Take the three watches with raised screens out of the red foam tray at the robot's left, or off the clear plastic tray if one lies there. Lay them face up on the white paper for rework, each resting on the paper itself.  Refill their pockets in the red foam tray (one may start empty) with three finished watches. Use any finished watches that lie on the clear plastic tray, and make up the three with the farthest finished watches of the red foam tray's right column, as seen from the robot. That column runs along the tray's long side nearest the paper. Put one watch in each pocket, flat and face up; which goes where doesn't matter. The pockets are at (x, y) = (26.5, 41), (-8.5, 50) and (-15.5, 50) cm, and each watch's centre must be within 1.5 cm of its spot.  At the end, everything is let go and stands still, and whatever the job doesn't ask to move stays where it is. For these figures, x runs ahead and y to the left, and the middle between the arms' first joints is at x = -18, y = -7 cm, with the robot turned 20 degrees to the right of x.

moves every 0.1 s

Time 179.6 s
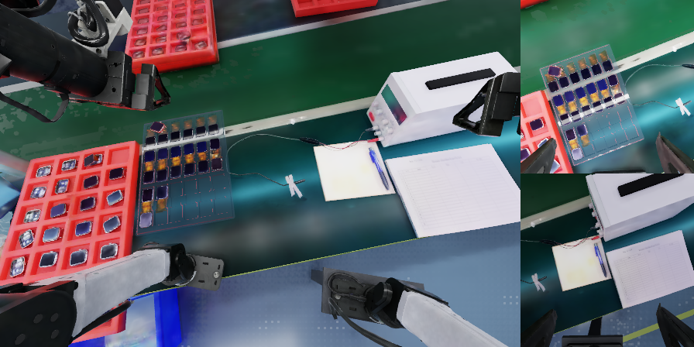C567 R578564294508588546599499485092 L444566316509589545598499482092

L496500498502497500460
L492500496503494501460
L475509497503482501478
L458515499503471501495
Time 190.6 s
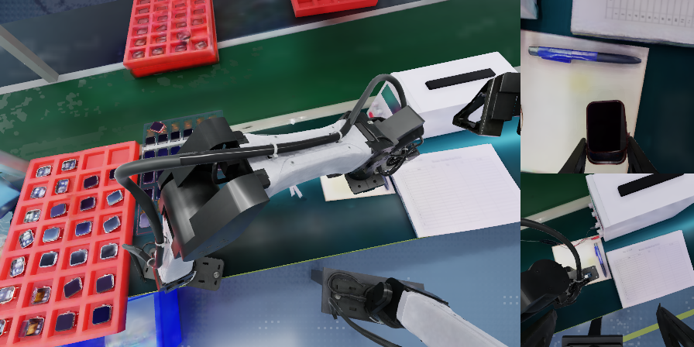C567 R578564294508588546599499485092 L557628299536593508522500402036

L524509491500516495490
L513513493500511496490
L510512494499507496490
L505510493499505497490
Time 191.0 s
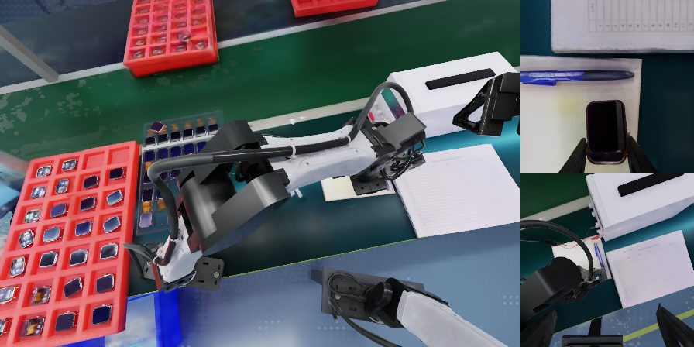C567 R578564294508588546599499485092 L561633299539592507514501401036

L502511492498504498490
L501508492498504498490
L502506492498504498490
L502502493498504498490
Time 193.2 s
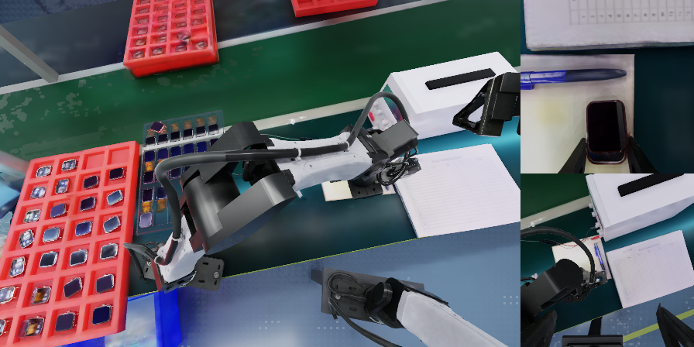C567 R578564294508588546599499485092 L562637296540591503510498401037

L500497501501500500512
L503481502502500498507
L505464503503500496500
L505453503503500496500
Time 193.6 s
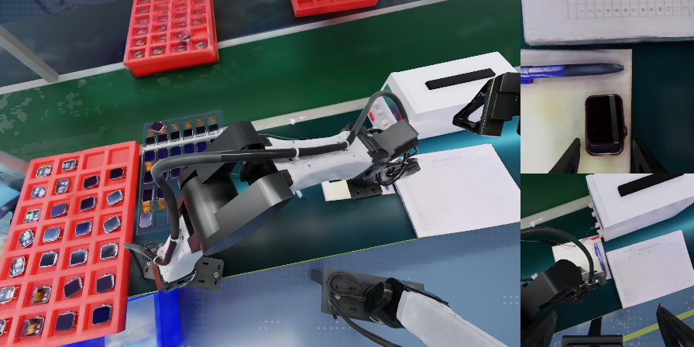C567 R578564294508588546599499485092 L560635296539592502510498401047

L509445505503500495500
L503458507503498495500
L495476508503496496500
L470490515501487499500
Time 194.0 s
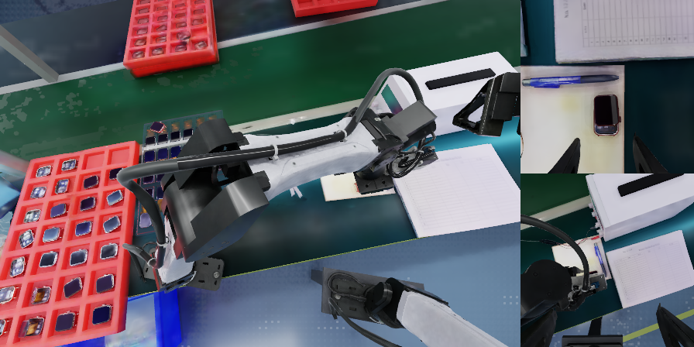C567 R578564294508588546599499485092 L561624296543590504511500401047

L448497522500479502500
L429498532500471503500
L422495538501466502500
L418496536500465503500
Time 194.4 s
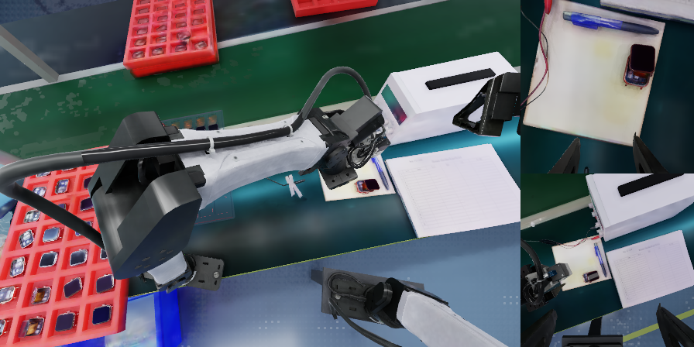C567 R578564294508588546599499485092 L538624303539591513535498406047

L416498532500464503500
L414497527499464504500
L411495522498464505500
L411489518498464504500
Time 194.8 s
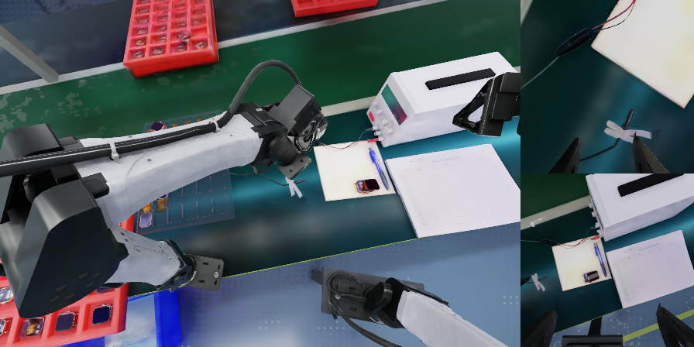C567 R578564294508588546599499485092 L510622309529593522566497425047

L411487514499464504500
L412491510499465503500
L412496507499465503500
L412502500497466504500
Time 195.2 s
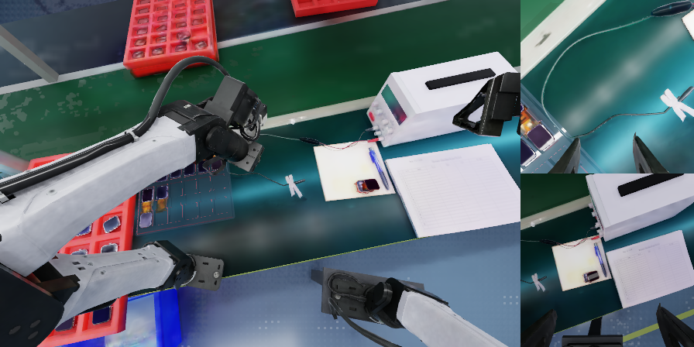C567 R578564294508588546599499485092 L482618312519594529588497453047

L412504495497466504500
L413504489497467503500
L414503485497467503500
L417503478496468503500
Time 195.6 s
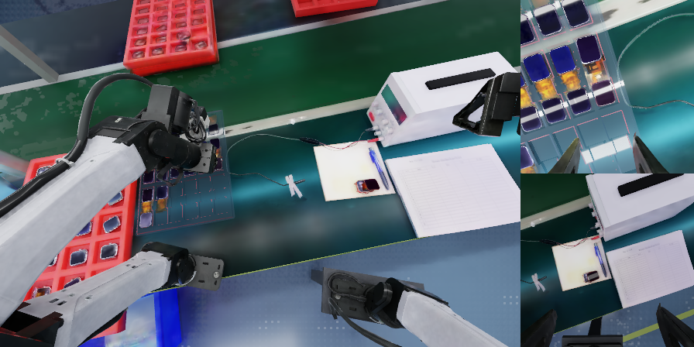C567 R578564294508588546599499485092 L453618308506595531599497489047

L419504473496469503500
L422504466496470502500
L425504462495472502500
L429503457495473501500
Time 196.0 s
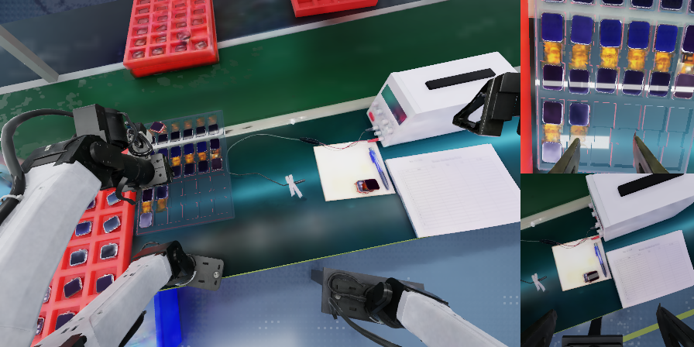C567 R578564294508588546599499485092 L425618297492596528596499529047

L434504454495474499500
L436503450495475498500
L438501450495476497500
L439500447496477498500
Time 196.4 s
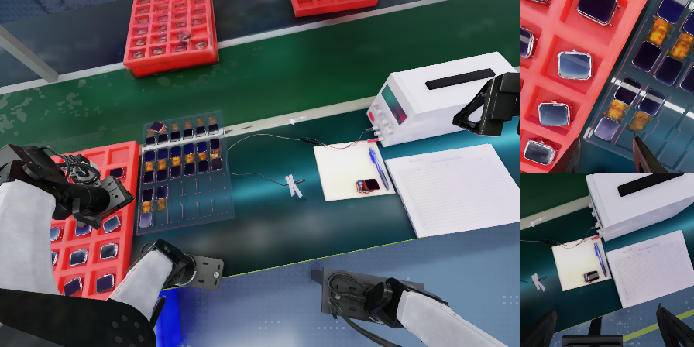C567 R578564294508588546599499485092 L402620279485597519579500561047

L437497447498477500500
L439495443499476500500
L442495440499476500500
L446496436499476499500
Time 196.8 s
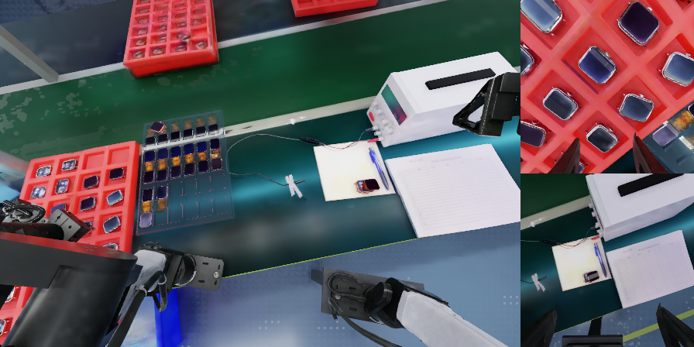C567 R578564294508588546599499485092 L383619258481598511554501584047

L448496433499475499500
L453497431499474497500
L457498429500473496500
L461500429500473496500
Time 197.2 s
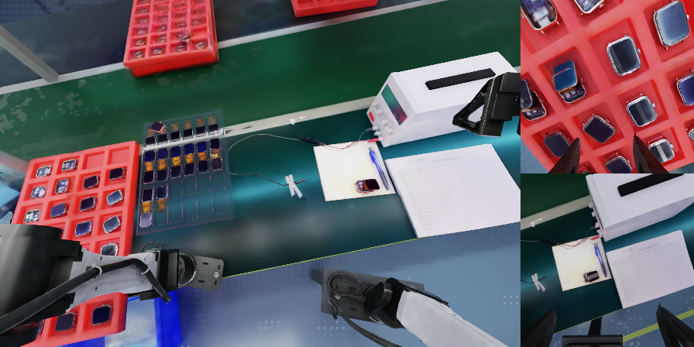C567 R578564294508588546599499485092 L368619235481598505526500597047

L464501430500473496500
L472502441500477497500
L478503450499479497500
L488508467499485497500
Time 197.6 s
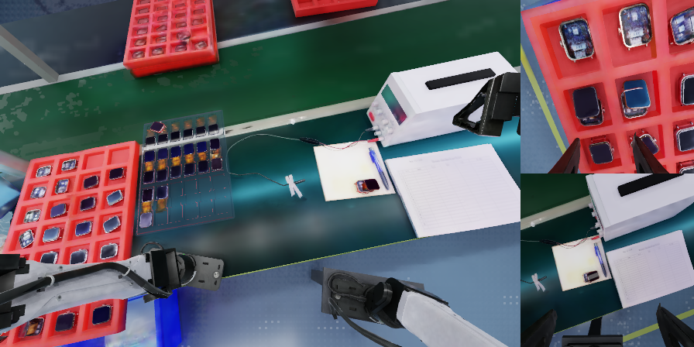C567 R578564294508588546599499485092 L359619217482598502504499600047

L493513478499490497500
L497515487499493497500
L498515489499495498500
L501514491499496497500
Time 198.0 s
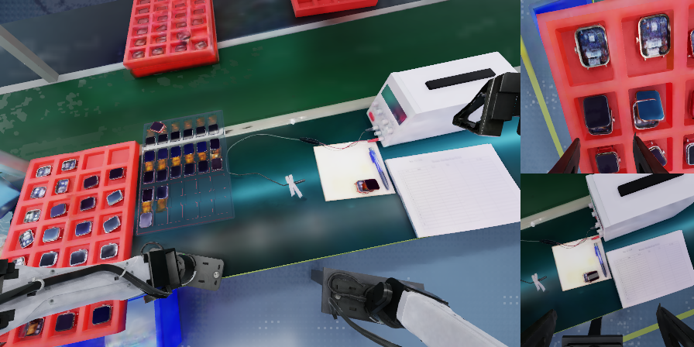C567 R578564294508588546599499485092 L357621215481598501500499600047

L504515492499496496500
L506515493500496495500
L506514494500496495500
L505512494500496495500
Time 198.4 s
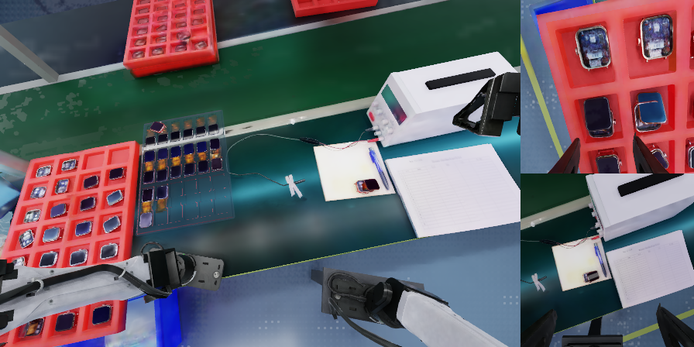C567 R578564294508588546599499485092 L357622214481598501500499600047

L505512493500496495500
L505512493499496495500
L505511493499496496500
L504508495499497497500
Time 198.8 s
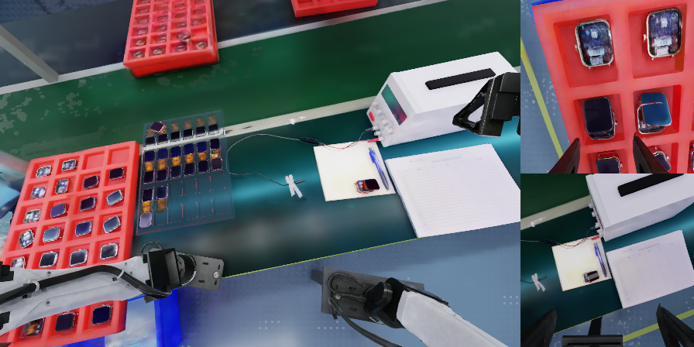C567 R578564294508588546599499485092 L357624214483599501498499600047

L503504496
L502503498
L501502499
hold
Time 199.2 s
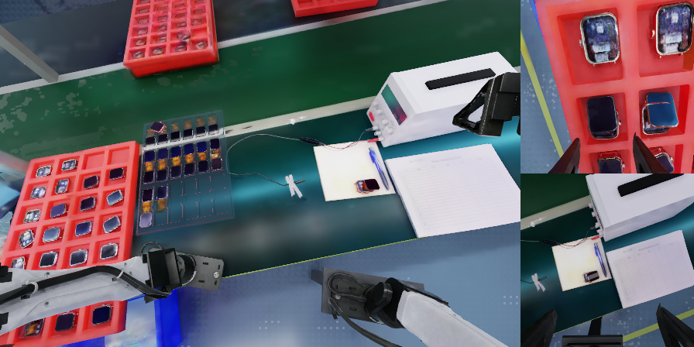C567 R578564294508588546599499485092 L358625213485599500496500600047

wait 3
L501503500501499500493
L503505499501497500493
L505507499501496500500
L505507499500495500500
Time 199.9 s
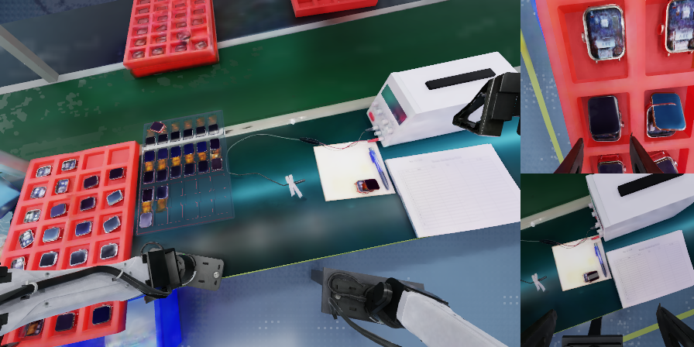C567 R578564294508588546599499485092 L359627213485599500494499600041

L503504500500496500500
hold
L499498500
L499498500
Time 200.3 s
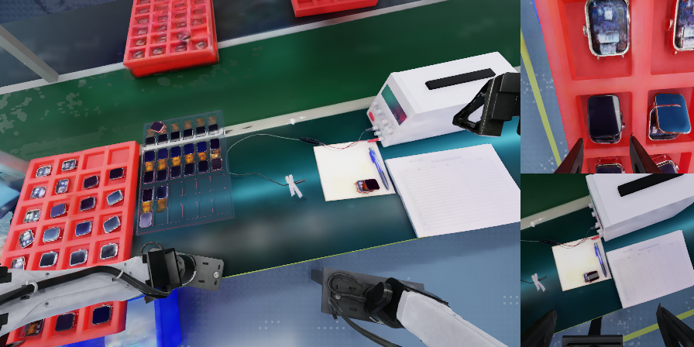C567 R578564294508588546599499485092 L360628213485599500491499600041

hold
L499499500
hold
hold
